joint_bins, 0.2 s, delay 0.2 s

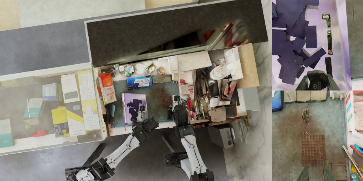R joints 2 81 42 -20 -1 9, 330 -294 76, 51 5 -86, -8 -99 -10, 24. L joints -60 134 108 -56 -11 -48, 270 -95 35, 24 -3 -97, -20 -98 -2, 30. Camera 401 -88 1298, 4 -1 -100, -15 -99 0

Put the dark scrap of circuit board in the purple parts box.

128 128 128 128 128 128 63 128 128 128 128 129 128 0
